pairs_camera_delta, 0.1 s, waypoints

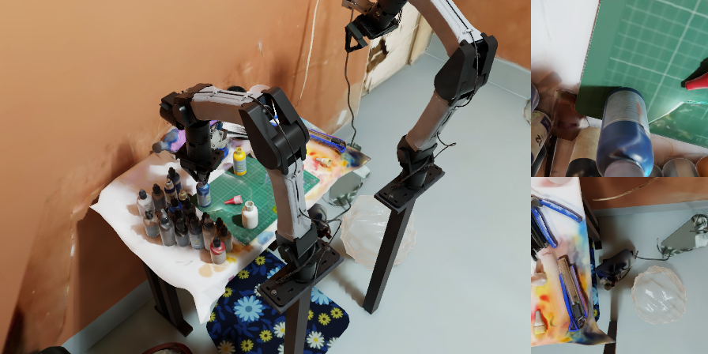R 249 -352 1292, -30 36 88, 74 -49 45, 92. L -160 4 1246, -3 69 72, 91 32 -27, 20. Camera 1018, 0 -67 -74

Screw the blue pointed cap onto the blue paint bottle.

R: position x=+0 y=+0 z=+0 rotation rx=+0.1 ry=+0.0 rz=+0.0 | L: position x=+15 y=+22 z=+14 rotation rx=-2.0 ry=+15.5 rz=+9.7 grip=-13
